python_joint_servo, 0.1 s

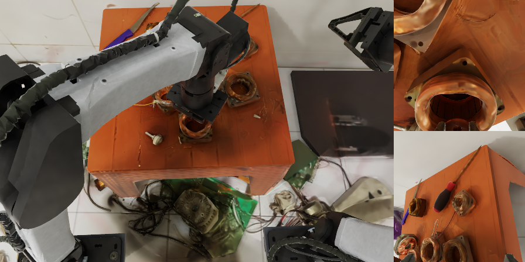R joints -24 80 60 -28 -44 14, 373 -291 201, 73 43 -53, -4 -75 -66, 68. L joints -44 114 91 -67 0 -11, 270 -12 75, 0 -1 -100, -55 -84 1, 19. Camera 23 8 615, 37 -3 -93, -4 -100 2
right.servo_j([-0.427, 1.404, 1.047, -0.482, -0.771, 0.245])
right.gripper.move(0.068)
left.servo_j([-0.766, 1.990, 1.592, -1.175, 0.006, -0.187])
left.gripper.move(0.019)

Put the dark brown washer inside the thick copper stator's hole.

left.servo_j([-0.767, 2.018, 1.543, -1.116, 0.000, -0.189])
left.gripper.move(0.015)
